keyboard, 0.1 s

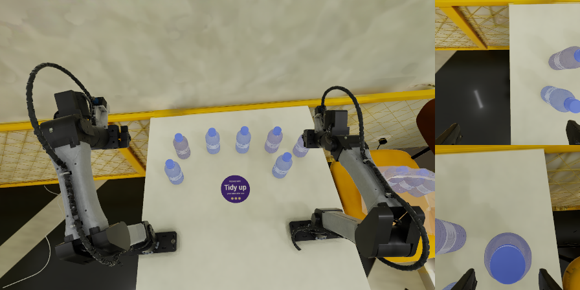R 342 757 462, -1 79 61, 100 0 2, 56. L -341 604 367, -4 89 46, 100 0 9, 93. Camera 919, -2 87 49, 100 3 0

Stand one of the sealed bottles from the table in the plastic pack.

R> f1 w1 x1
